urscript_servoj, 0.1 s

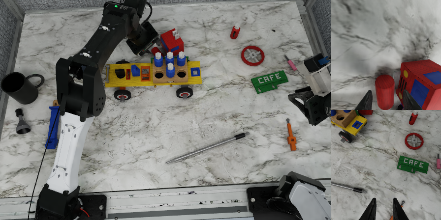R joints -25 55 56 -63 -33 -46, 234 -309 213, 58 33 -75, 49 -87 0, 23. L joints -20 151 139 -58 16 -53, 529 54 39, 20 -39 -90, 44 -78 43, 40. Camera -24 27 790, 38 -1 -93, -5 -100 -1
servoj([-0.4345, 0.9571, 0.9772, -1.0979, -0.5807, -0.7959]) # right
rq_move(191) # right
servoj([-0.3550, 2.6308, 2.4302, -1.0184, 0.2870, -0.9237]) # left
rq_move(142) # left

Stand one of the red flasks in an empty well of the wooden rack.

rq_move(190) # right
servoj([-0.3655, 2.6588, 2.4280, -0.9955, 0.2825, -0.9310]) # left
rq_move(145) # left
